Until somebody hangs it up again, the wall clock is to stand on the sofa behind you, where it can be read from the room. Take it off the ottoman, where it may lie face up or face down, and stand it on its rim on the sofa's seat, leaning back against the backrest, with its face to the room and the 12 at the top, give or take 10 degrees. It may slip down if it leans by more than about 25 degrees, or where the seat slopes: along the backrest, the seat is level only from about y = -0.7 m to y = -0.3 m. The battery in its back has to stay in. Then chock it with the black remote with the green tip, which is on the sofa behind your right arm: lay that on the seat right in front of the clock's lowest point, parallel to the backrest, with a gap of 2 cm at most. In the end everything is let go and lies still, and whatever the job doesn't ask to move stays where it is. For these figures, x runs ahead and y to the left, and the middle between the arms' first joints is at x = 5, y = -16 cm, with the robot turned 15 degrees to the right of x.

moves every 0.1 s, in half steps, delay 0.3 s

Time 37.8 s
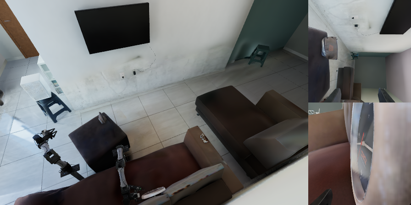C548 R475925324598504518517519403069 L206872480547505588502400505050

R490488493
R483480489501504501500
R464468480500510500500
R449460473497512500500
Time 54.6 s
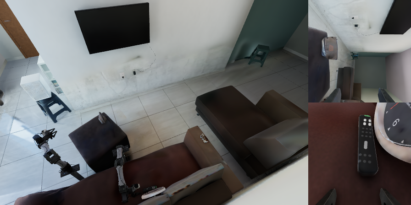C548 R462945336586548514526481405059 L206872480546505588502400505050

R496412480481502485500
R496410483481502485500
R495410485481502485500
R498418487482502487500
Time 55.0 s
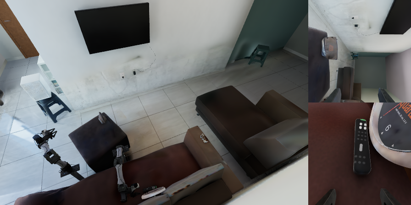C548 R461942334587548511525477406059 L206872480546505588502400505050

R501438493490500488500
R504474501498498493500
R504506504
R503514503
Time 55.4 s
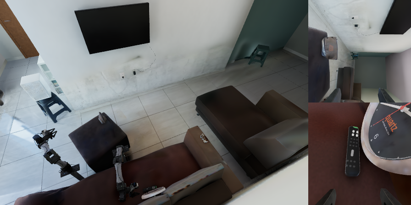C548 R460932332589546505522468408059 L206872480546505588502400505050

R501516501
R501516501
R501516501
R501516501
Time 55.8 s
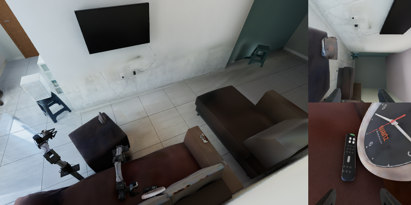C548 R460928332590543505521466408059 L206872480546505588502400505050

R501516501
R501518501
R500516503
R500512503
R499504501
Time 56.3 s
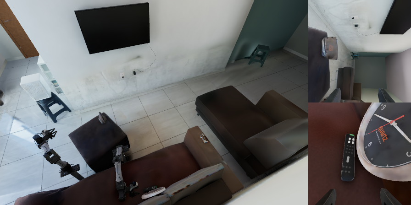C548 R460929332590543505521466408059 L206872480546505588502400505050

hold
hold
hold
hold
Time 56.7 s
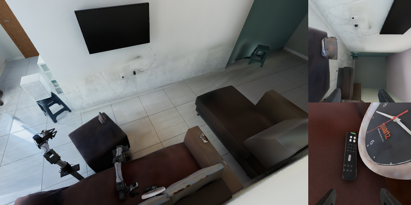C548 R460930332590543506522468408059 L206872480546505588502400505050

hold
hold
hold
hold
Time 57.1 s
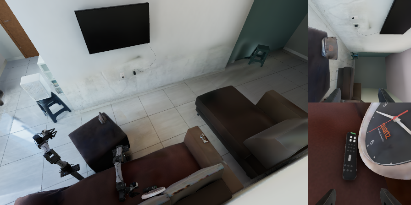C548 R460930332590543506522468408059 L206872480546505588502400505050

hold
hold
hold
hold
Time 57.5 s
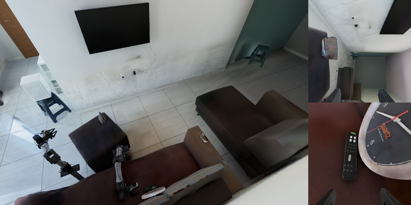C548 R460930332590543506522468408059 L206872480546505588502400505050

done
